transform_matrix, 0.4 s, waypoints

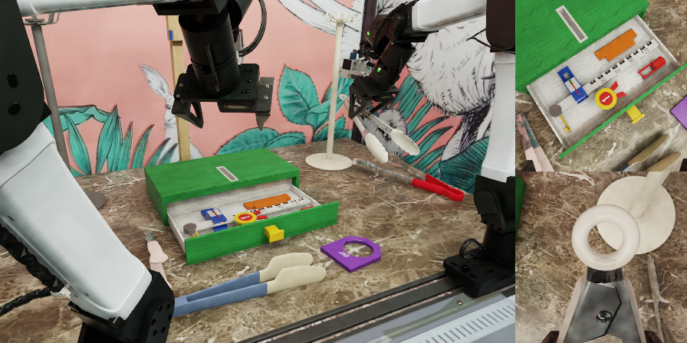R 417 -313 187, 46 13 -88, 19 -98 -5, 50. L 219 99 258, 51 -33 -79, -53 -85 2, 93. Camera -320 291 410, 84 -37 -38, -40 -91 0
right matrix: 0.869 0.186 0.459 0.417 0.141 -0.981 0.132 -0.313 0.475 -0.051 -0.879 0.187; gripper: 0.050
left matrix: 0.679 -0.530 0.508 0.219 -0.413 -0.848 -0.332 0.099 0.607 0.016 -0.795 0.258; gripper: 0.093

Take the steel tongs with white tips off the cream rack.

right matrix: 0.976 0.104 0.192 0.385 0.096 -0.994 0.049 -0.296 0.196 -0.030 -0.980 0.109; gripper: 0.008
